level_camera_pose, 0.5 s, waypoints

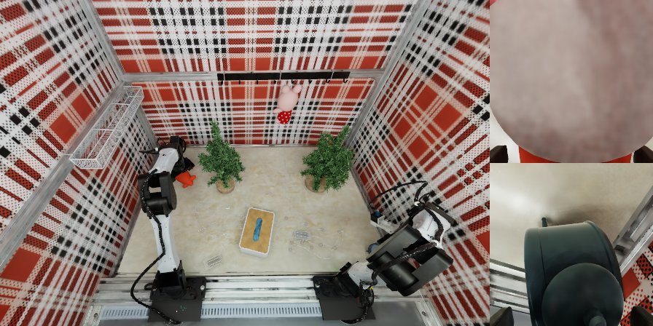R 549 779 236, 4 100 -9, 91 0 41, 80. L -334 818 619, -16 96 22, 69 -5 72, 87. Camera 879, 0 76 65, 100 0 0
R637695309504600491591500541080 L416705405484596522569495572087

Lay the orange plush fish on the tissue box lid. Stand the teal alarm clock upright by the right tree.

R638700308505599489591500541075 L416710405484597521569496573082
